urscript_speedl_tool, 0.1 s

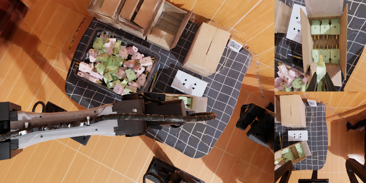R 297 478 -4, 20 88 42, 90 1 -44, 93. L 72 647 28, 35 93 16, -10 20 -97, 14. Camera 784, 0 99 12, 100 0 0

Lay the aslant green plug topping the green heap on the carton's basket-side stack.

speedl(in_tool([0.000, 0.000, 0.000, 0.00, 0.00, 0.00]), a=5) # right
rq_move(0) # right
speedl(in_tool([-0.014, 0.004, 0.012, -0.01, -0.02, 0.03]), a=5) # left
rq_move(255) # left
